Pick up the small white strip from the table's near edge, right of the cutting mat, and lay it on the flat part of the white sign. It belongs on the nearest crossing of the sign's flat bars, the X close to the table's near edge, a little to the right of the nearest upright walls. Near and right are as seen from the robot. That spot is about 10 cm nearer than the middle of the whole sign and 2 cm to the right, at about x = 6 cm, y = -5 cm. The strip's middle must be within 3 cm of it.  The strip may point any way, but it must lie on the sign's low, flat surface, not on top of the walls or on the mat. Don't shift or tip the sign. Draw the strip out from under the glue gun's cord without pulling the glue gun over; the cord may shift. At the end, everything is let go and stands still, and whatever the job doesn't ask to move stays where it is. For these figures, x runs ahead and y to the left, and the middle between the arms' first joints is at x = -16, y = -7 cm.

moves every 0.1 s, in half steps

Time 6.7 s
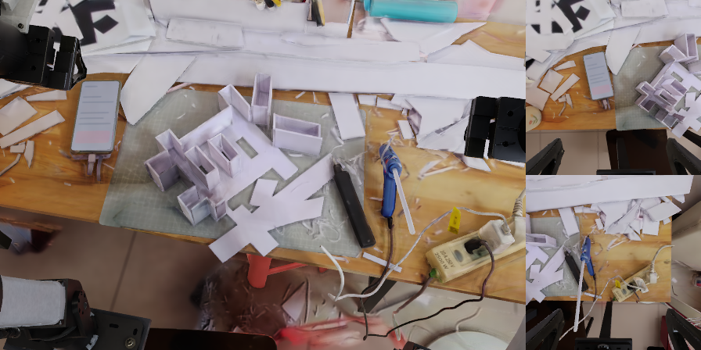C563 R574632328507589545599500484093 L431633356510589545598498482093

R480512503496490501492
R460522504490480502492
R438536506486468500484
R426544506482462501488
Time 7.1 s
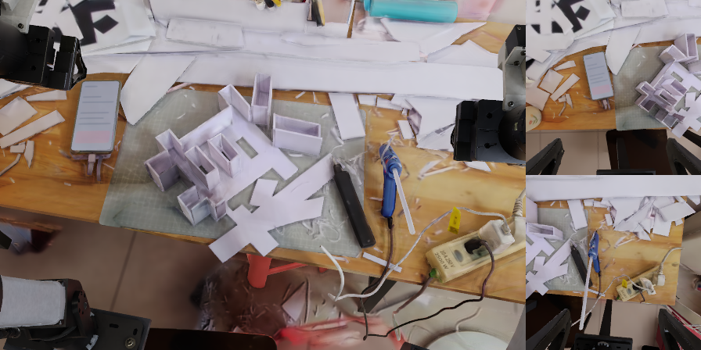C563 R568635329502591542600500495077 L431633356510589545598498482093

R446538503484472501493
R446538503484472499487
R442540503482468499488
R450536502484472499494
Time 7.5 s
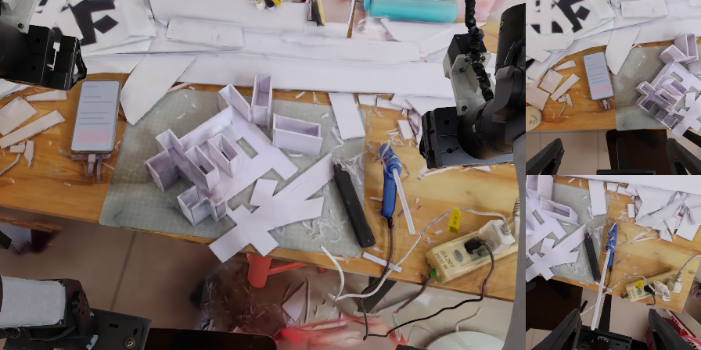C563 R558640330496594535599500512062 L431633356510589545598498482093

R447540500481470497489
R443546499479466495489
R453536497483472497494
R453542495481470495490
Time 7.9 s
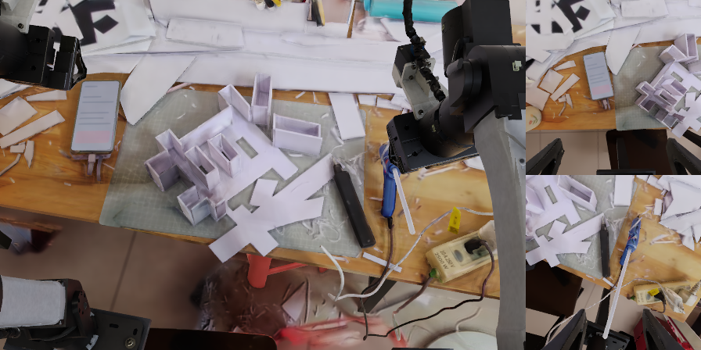C563 R549646331492596526596501528050 L431633356510589545598498482093

R450546494481466493490
R442556493478460491486
R440562493476456490491
R450564494478456487488
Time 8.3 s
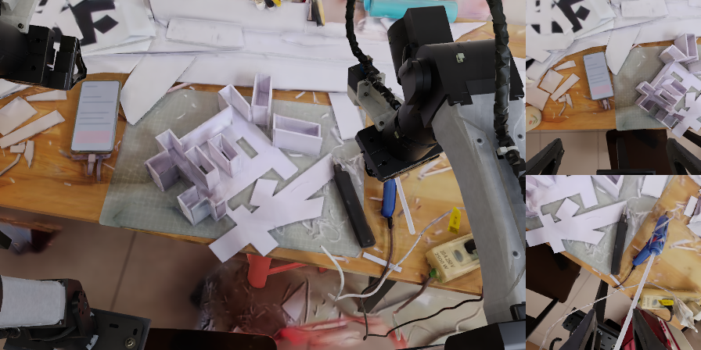C563 R540655330492599513588501547032 L431633356510589545598498482093

R456564493477456485493
R464566488479456483491
R470566487479456483494
R479568481479456481494
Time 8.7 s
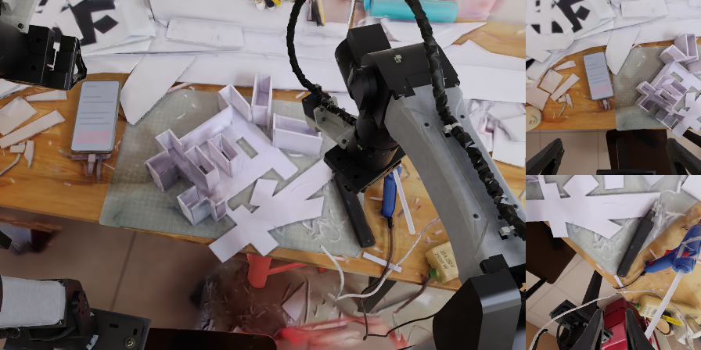C563 R533665329497600501576501565021 L431633356510589545598498482093

R485570480478456479500
R494574475480456477500
R502576471480456475500
R513578468481456473500
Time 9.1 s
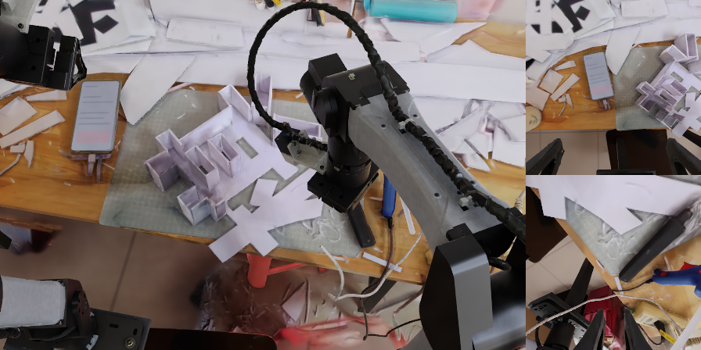C563 R531677325509599492560501580019 L431633356510589545598498482093

R519578469483456472500
R529578467485458472500
R534572470488462476500
R531556477491468479500
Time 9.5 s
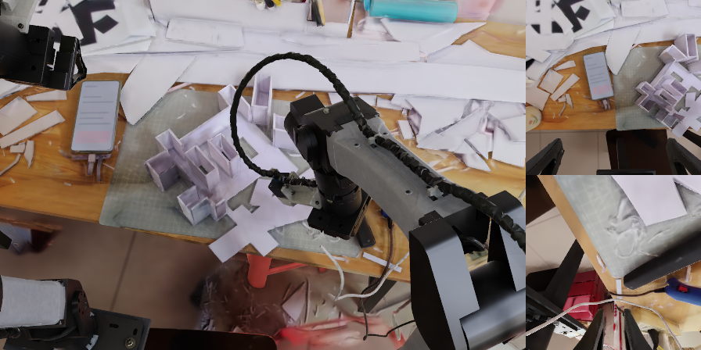C563 R535689319523597487544502590019 L431633356510589545598498482093

R530544483494474485500
R528536485494478489500
R528532483494482491500
R526524484494486491500
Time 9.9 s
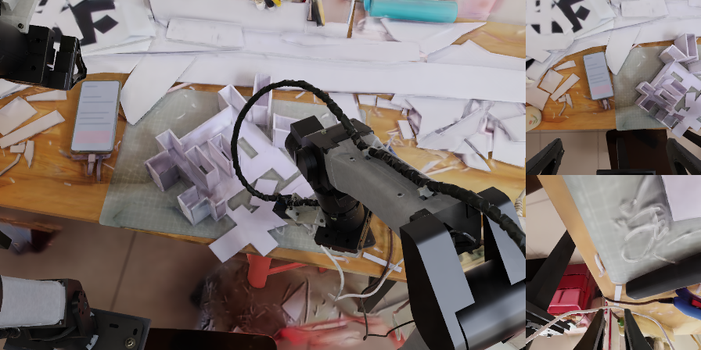C563 R538696317529595488535501594019 L431633356510589545598498482093

R520514487497488492500
R518510489497490494500
R520506487497492494500
R522506486495494497500
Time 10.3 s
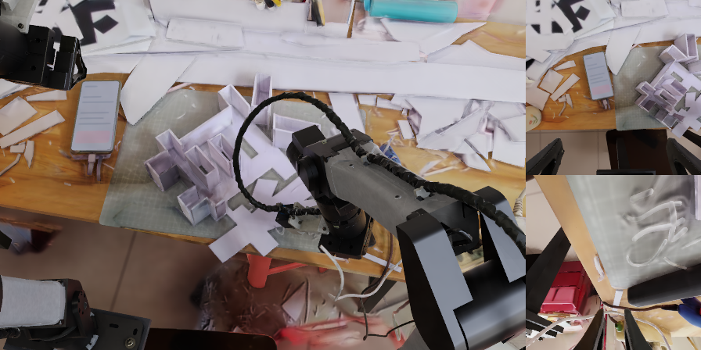C563 R540699316531594489531501595019 L431633356510589545598498482093

R522504486495494497500
R522502486497494496500
R518498487497494496500
R514494488
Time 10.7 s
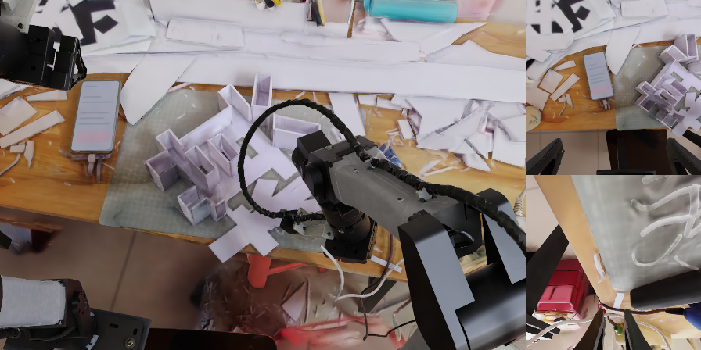C563 R542700315532594489529501596019 L431633356510589545598498482093

R511492490
R511492490
R510494488
R510492488
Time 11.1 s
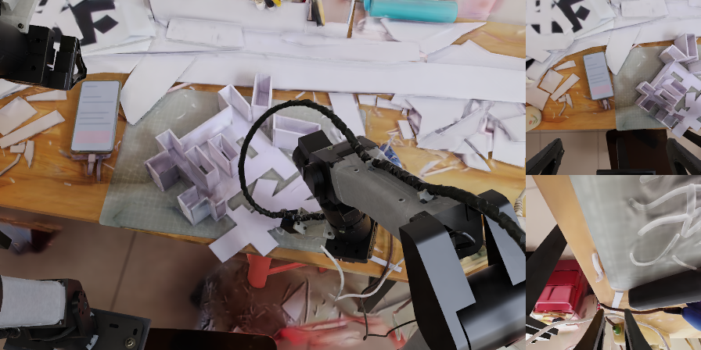C563 R542700315532594490528501596019 L431633356510589545598498482093

R510494488
R508494489
R506496489
R503498491
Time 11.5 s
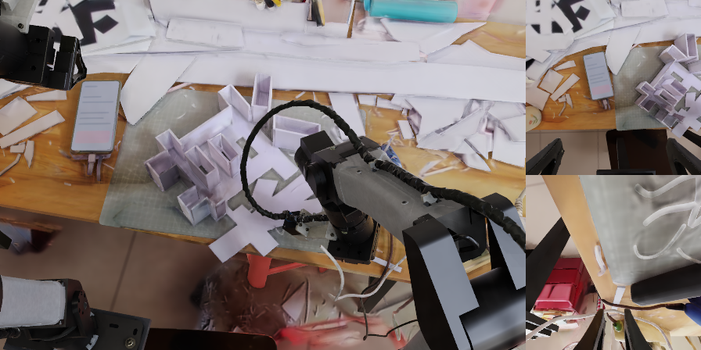C563 R543699314533594489528501596019 L431633356510589545598498482093

R501500496
hold
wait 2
R506506501
R512510502
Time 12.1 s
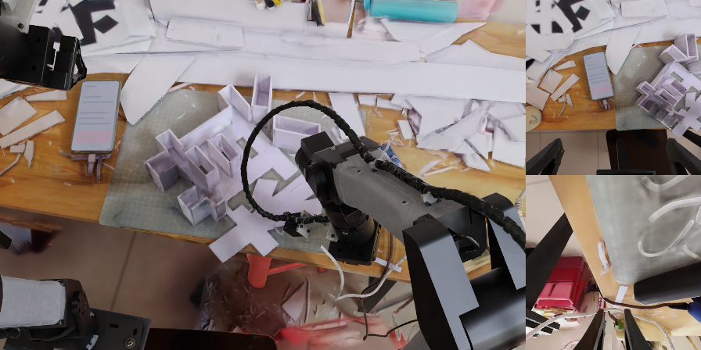C563 R544699313533594488528503596019 L431633356510589545598498482093

R517514503
R518516509
R514518512
R512518514
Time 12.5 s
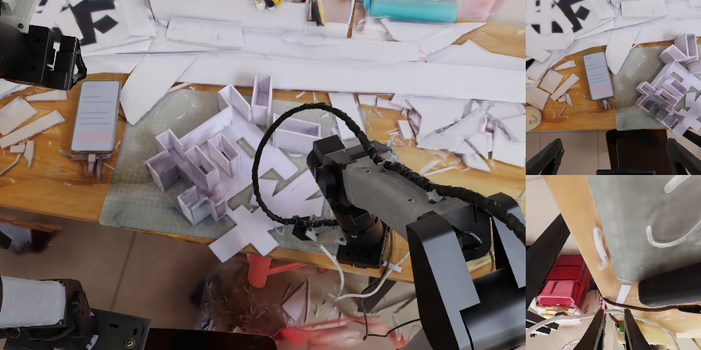C563 R547701312533593486529504596019 L431633356510589545598498482093

R506514515506500501500
R503516516506500501500
R502518514
R502516512
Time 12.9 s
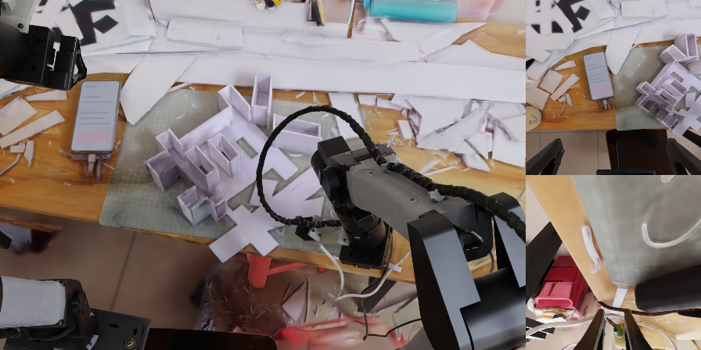C563 R548703313533593487529503596019 L431633356510589545598498482093

R502518510
R500518510
R499522508
R499522508
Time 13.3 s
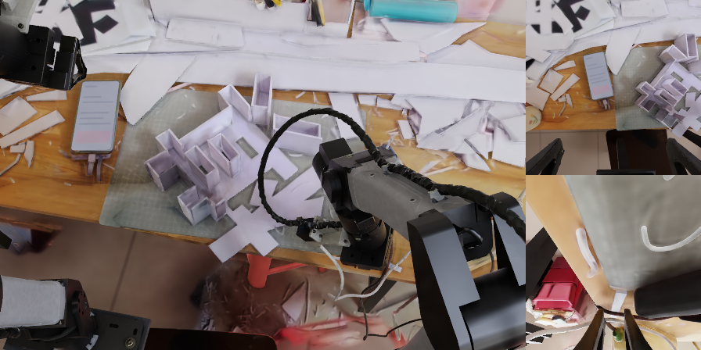C563 R549704313533594488529502596019 L431633356510589545598498482093

R497518509
R497514509
R497512509
R499512508
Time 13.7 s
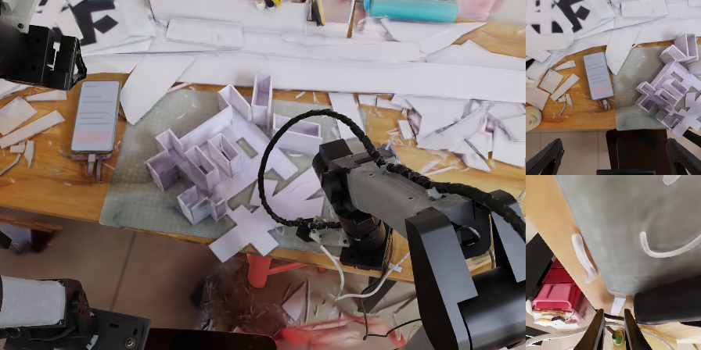C563 R548705314533594488529502596019 L431633356510589545598498482093

R499512506
R499510506
R497506507
R497504507
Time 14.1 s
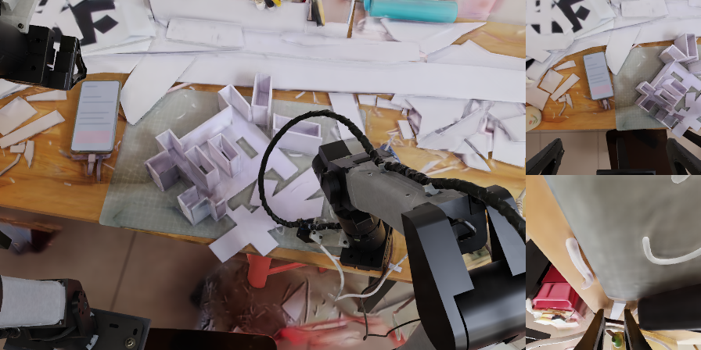C563 R549706313534593487529502596019 L431633356510589545598498482093

R497502507
R497502507
R495500507
R497500507
R497500507503500504487
R497500507503500504487
R496498501500500502495
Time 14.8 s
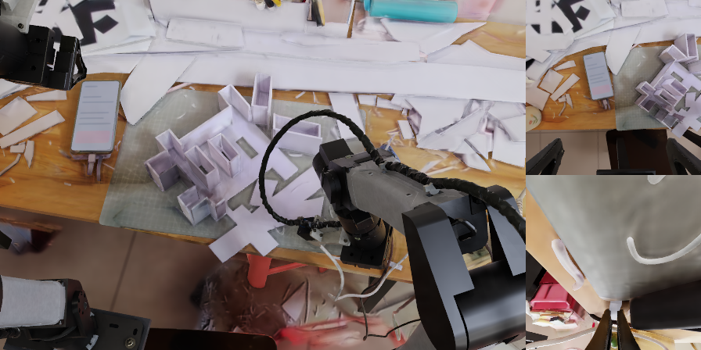C563 R549706315534593489529501596007 L431633356510589545598498482093

R495498497
R495498497
R495498497
R495498497
R495498497
R495498497
R495498497
R495498497
R495498497
R495498497
R495498497
R496500499499484504500
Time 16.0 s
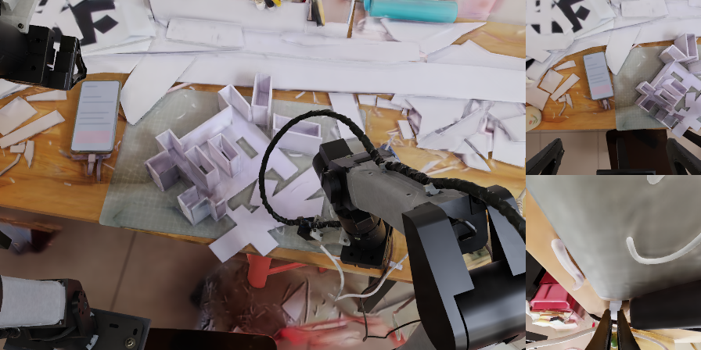C563 R549706315534593489528501596007 L431633356510589545598498482093

R496500499499468506500
R493502497499454506500
R489502496499446506500
R485502494499442506500
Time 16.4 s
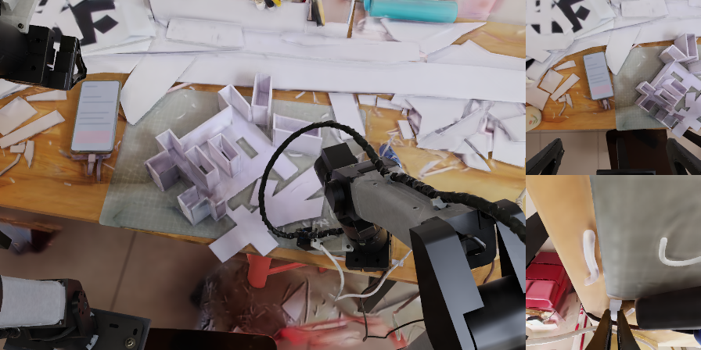C563 R549706315534594496510501599007 L431633356510589545598498482093

R479502493497440505500
R468502489497444507500
R459502486495448507500
R451502484495460509500
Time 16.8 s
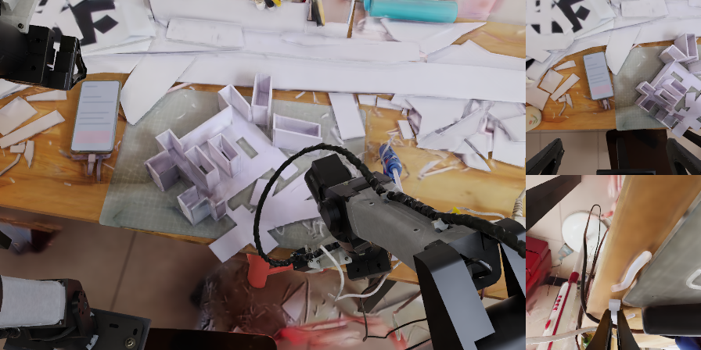C563 R546706314534594505484501599007 L431633356510589545598498482093

R444500481496472511500
R442498481496482511500
R440494481496488511500
R427482487495492509500
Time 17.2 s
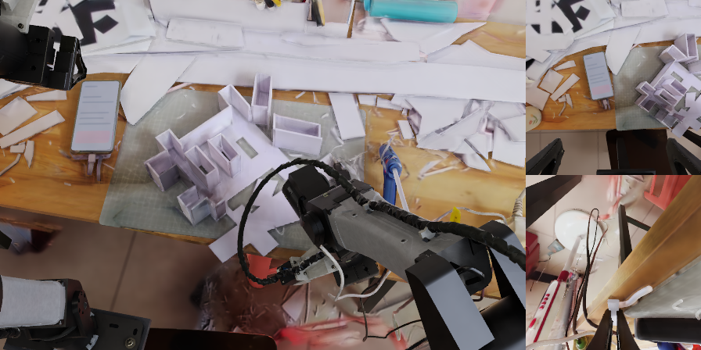C563 R539706313532594509471501596007 L431633356510589545598498482093

R416470493495492507500
R413462504496492503500
R411458516500494502500
R427462510498496498500
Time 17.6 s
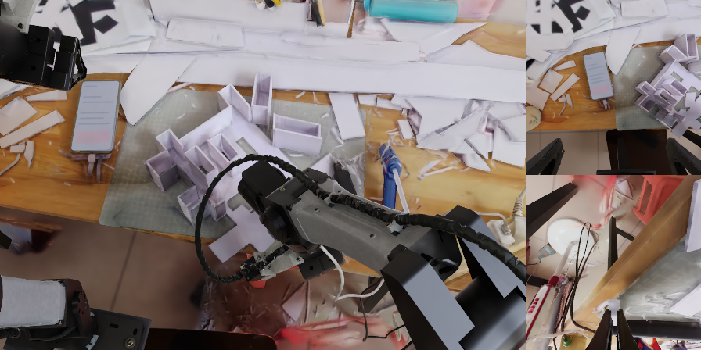C563 R524701317528595512463499593007 L431633356510589545598498482093

R434470506495494495500
R436474508495492493500
R439476512495490493500
R436480518495488493500
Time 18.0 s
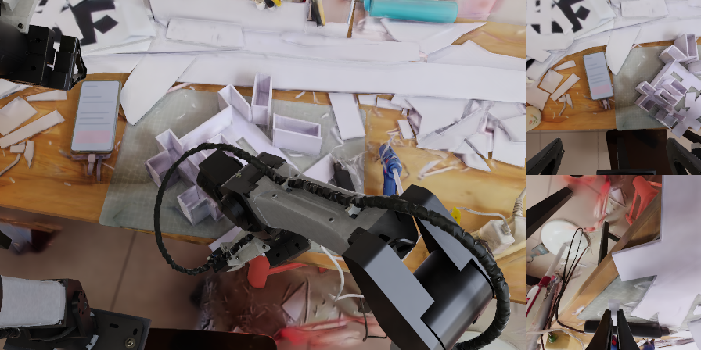C563 R511699321527595514457499590007 L431633356510589545598498482093

R438482520497488492500
R444486517497488492500
R453494512497488492500
R463498508496488490500
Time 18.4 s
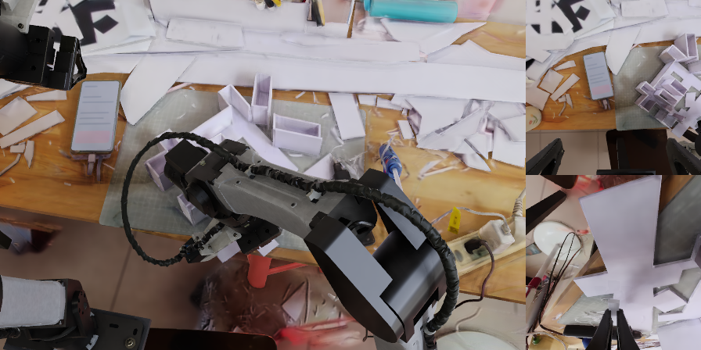C563 R500699326526595516452499588007 L431633356510589545598498482093

R470502505496488490500
R480498501496490490500
R488500498497490492500
R493502495499492492500
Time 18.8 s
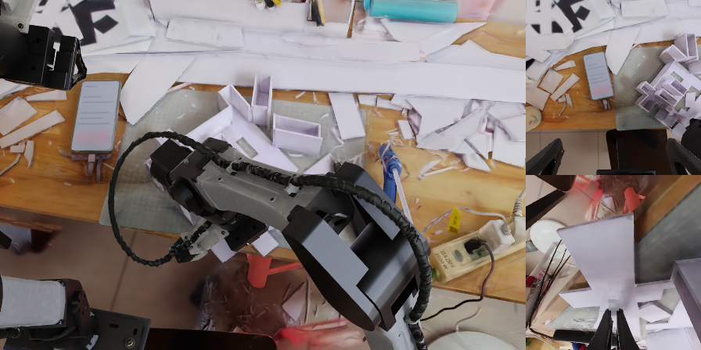C563 R496701327527595516449500586007 L431633356510589545598498482093

R493504495499492492500
R491506495501492494500
R489502498501494496500
R490502500501494496500
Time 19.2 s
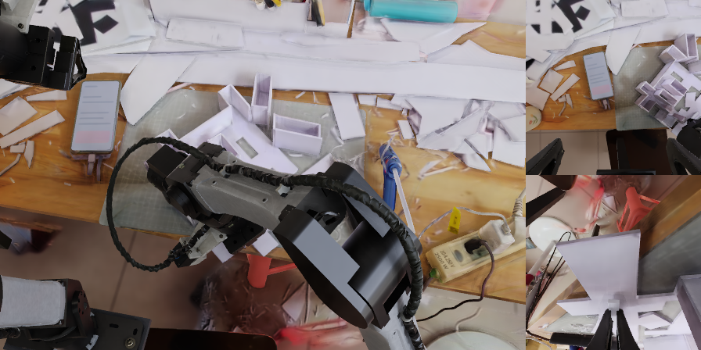C563 R496703327528595516447502585007 L431633356510589545598498482093

R490506500501494496500
R492506499501494496500
R492500499
R492498499
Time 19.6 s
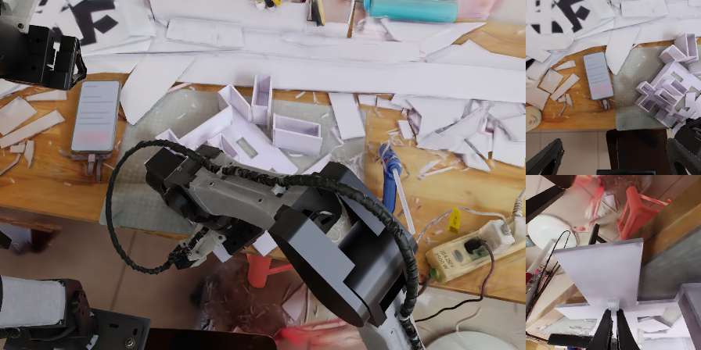C563 R495704327529594516446502584007 L431633356510589545598498482093

R492498499
R492498499
R492498499
R492498499
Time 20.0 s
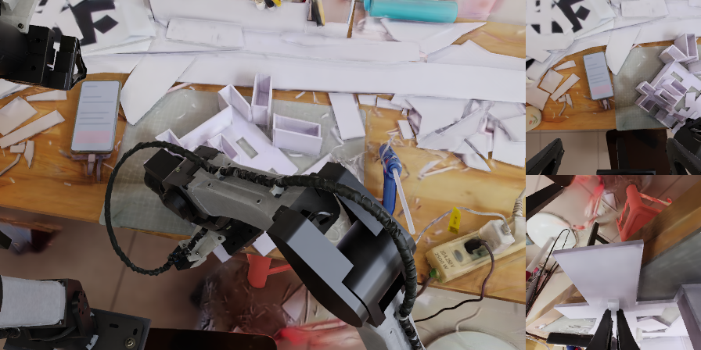C563 R495704327530594518445502583007 L431633356510589545598498482093

R494498499
hold
hold
hold
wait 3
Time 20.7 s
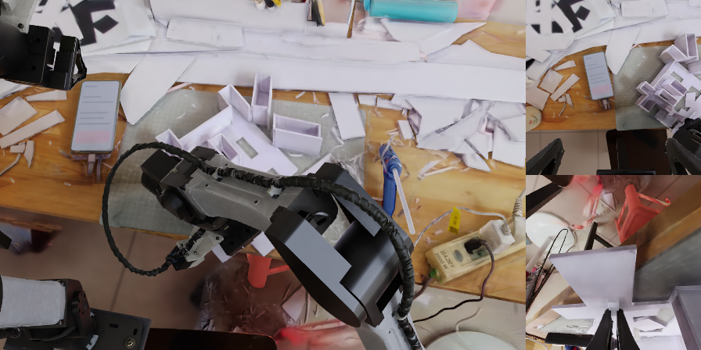C563 R494704327530594518444502583007 L431633356510589545598498482093

R502498498498502500516
R502498498498502500516
R504496497500502498510
R506496497
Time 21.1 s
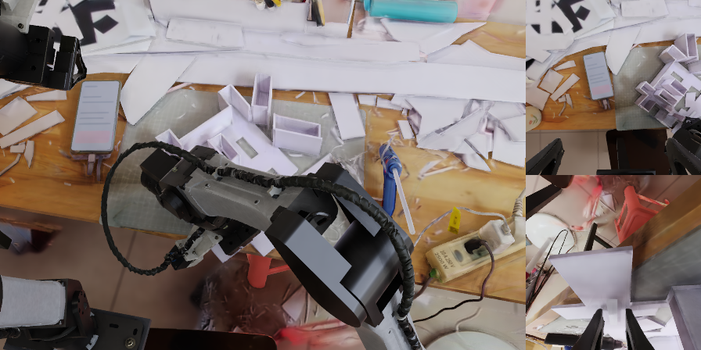C563 R494704327529594518444501583022 L431633356510589545598498482093

R506484497
R506470497
R508442499500502500500
R514416498498504500500
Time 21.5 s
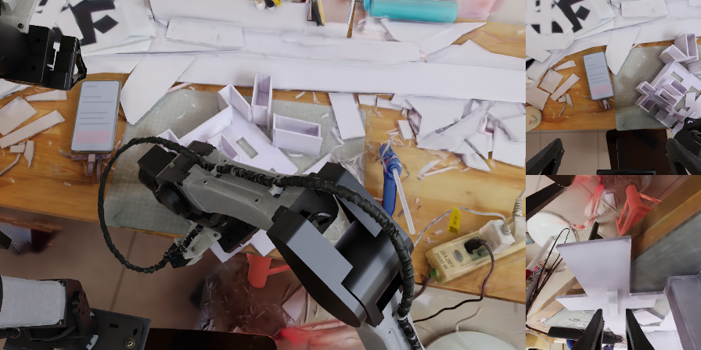C563 R494701327530594517445503583022 L431633356510589545598498482093

R536400498499514504514
R557394499499524506514
R574408496497530507516
R576426496495530507510
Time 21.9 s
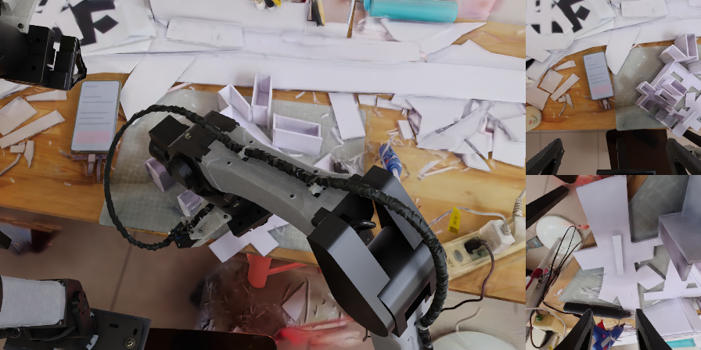C563 R500688328529595514453502588042 L431633356510589545598498482093

R551454492495520505505
R527472492496510503500
R511482490
R507484495
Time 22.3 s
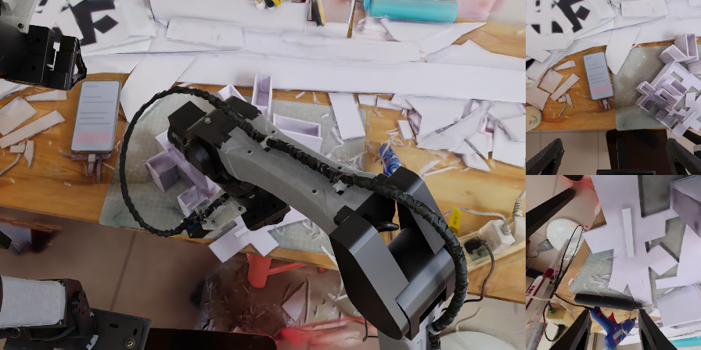C563 R505685328529595509458504591044 L431633356510589545598498482093

R506486497
R504486499
R502486500
R502488500
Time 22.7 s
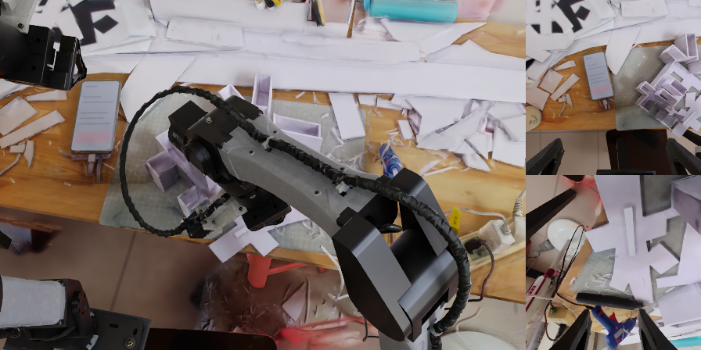C563 R505684327529595510459503591044 L431633356510589545598498482093

R500492500
hold
hold
hold
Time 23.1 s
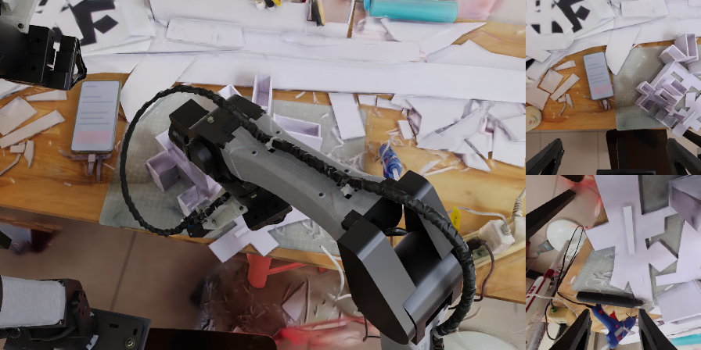C563 R505683327528595510459503591044 L431633356510589545598498482093

hold
hold
hold
hold
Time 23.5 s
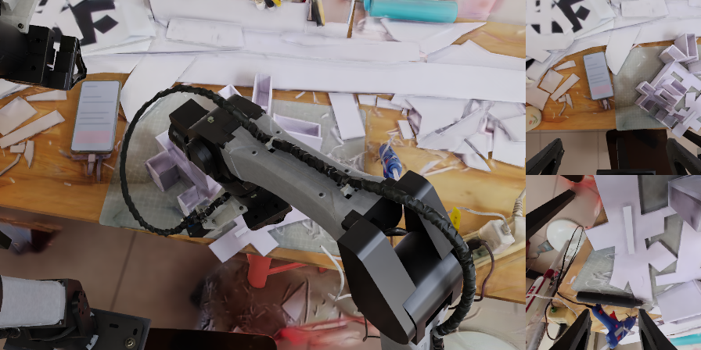C563 R505683327528595510459503591044 L431633356510589545598498482093

hold
hold
hold
hold
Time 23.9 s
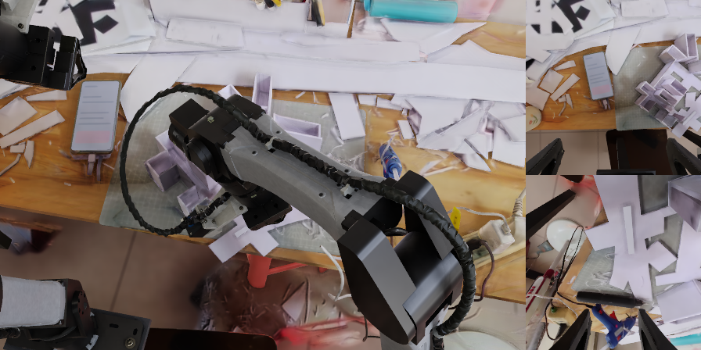C563 R505683327528595510459503591044 L431633356510589545598498482093

hold
hold
hold
hold
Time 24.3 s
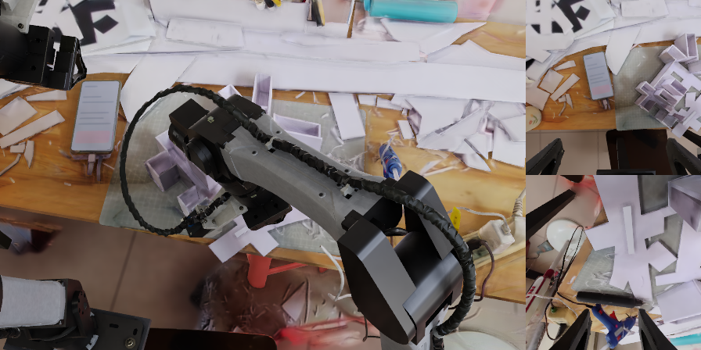C563 R505683327528595510459503591044 L431633356510589545598498482093

done
